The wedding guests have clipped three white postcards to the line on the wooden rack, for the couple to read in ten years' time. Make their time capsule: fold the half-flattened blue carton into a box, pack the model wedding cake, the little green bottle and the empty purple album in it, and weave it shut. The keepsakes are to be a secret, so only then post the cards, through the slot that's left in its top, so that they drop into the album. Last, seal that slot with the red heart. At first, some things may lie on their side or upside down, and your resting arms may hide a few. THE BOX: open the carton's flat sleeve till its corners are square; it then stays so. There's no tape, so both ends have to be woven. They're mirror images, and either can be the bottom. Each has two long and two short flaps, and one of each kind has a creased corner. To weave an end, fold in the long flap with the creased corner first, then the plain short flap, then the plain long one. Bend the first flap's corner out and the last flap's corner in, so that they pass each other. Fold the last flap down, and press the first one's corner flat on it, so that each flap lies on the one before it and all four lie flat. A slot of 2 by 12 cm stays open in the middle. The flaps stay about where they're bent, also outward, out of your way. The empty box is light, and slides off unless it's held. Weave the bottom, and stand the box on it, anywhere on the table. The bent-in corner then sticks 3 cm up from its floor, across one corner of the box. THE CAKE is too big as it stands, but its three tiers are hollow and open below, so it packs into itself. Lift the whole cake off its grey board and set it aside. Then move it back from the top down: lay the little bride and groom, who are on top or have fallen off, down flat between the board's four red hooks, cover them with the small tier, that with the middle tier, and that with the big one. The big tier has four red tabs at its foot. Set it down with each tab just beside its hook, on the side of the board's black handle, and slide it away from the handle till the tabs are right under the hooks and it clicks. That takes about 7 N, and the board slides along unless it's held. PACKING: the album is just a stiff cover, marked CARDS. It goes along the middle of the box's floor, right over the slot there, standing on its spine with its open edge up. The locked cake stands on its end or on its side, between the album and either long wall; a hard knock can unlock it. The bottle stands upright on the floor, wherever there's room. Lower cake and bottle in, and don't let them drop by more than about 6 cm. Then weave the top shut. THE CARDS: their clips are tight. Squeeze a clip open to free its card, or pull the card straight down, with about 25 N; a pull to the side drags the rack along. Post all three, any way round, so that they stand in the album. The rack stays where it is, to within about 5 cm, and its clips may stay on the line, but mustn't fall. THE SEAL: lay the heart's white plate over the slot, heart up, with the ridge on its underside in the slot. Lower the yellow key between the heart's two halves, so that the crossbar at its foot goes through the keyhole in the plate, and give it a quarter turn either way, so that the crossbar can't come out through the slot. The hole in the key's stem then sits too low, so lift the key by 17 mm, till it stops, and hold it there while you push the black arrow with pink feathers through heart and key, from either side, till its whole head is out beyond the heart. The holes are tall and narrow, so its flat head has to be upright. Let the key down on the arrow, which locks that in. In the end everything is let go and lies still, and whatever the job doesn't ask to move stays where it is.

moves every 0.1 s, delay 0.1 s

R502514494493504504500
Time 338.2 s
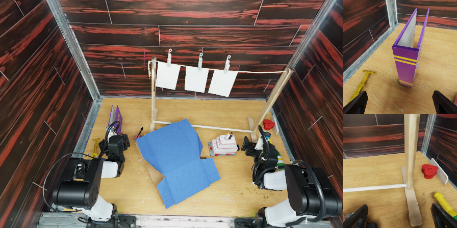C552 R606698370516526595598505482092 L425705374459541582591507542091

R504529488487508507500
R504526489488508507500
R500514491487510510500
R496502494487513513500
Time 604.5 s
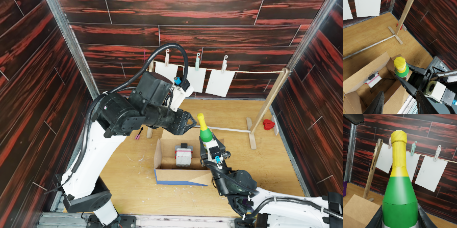C552 R531640338470476592594477524043 L517615334568565535566467433047

R499494491503497508490
R499495491503497507490
R501492492503498507490
R502491492503498508490
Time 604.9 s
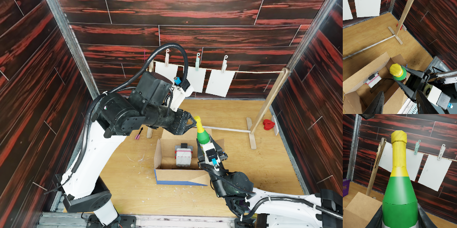C552 R528644338468477592593474526042 L517615334568565535566467433047

R502490492503498508490
R501491492502497508490
R502491492502497508490
R503490493502498509490
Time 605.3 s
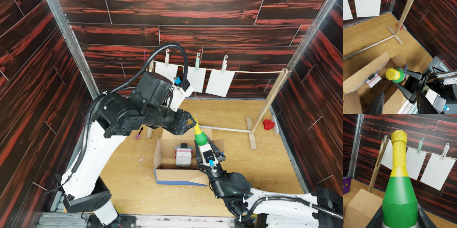C552 R527645337467478592592473527042 L517615334568565535566467433047

R503490493502498508490
R503489493503498509490
R505487493503498509490
R505486493503498509490
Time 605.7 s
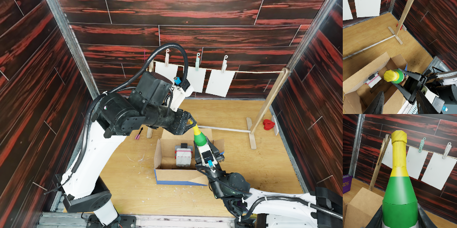C552 R526646337466479592592472527042 L517615334568565535566467433047

R506485493503498510490
R506485493503498510490
R506484494503498510490
R506484495503499509490
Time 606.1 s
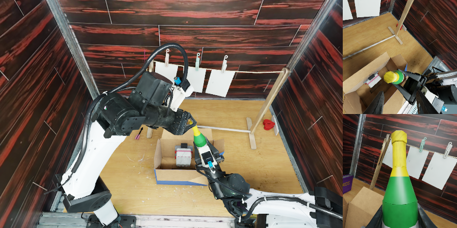C552 R526646336466478591592473528042 L517615334568565535566467433047

R505486497502499508490
R503491498501499505490
R502497499
R500500500
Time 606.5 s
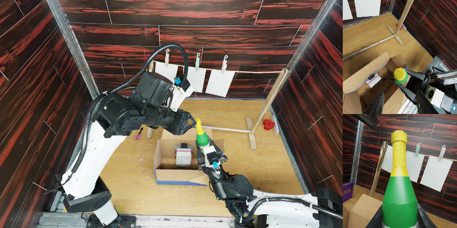C552 R528642335467474591594479528042 L517616334568565535566467433047

R499502500
R498502500
R498503500
R498502500
R498503500
R498502500
R498502500
R499502500
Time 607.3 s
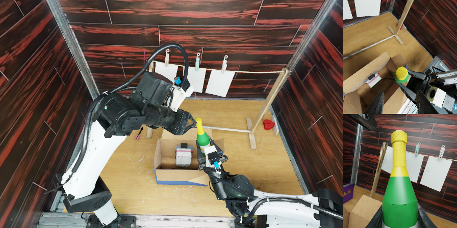C552 R528642335467474591594479528042 L517616334568565534566467433047

hold
hold
hold
hold
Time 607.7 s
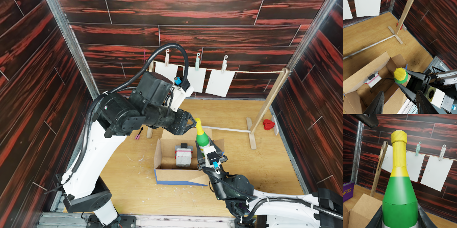C552 R528643335467475591593479528042 L517616334568565534566467433047

hold
L506505505500500499500
L512508508499500497500
L516511511499500497500
L514503508500500495500
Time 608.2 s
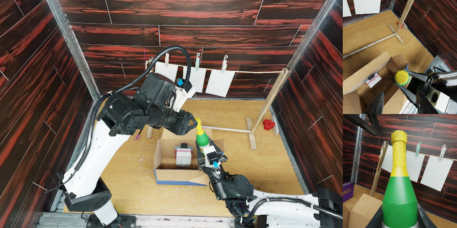C552 R528643335467475591593479528042 L519621336566568533567466434047

L512496505502501494500
L512497504502501495500
L510499503501501496500
L509499502501501496500
